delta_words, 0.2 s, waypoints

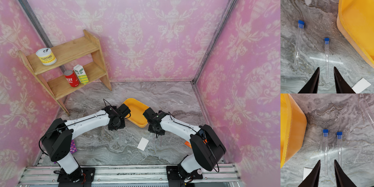R 107 819 355, 7 97 23, 96 -1 -28, 33. L -152 802 378, -5 97 26, 98 0 21, 35. Camera 870, 0 77 64, 100 0 0

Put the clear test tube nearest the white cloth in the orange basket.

R left 3 down 29 away 6 tipaway 1 open 1 L close 1
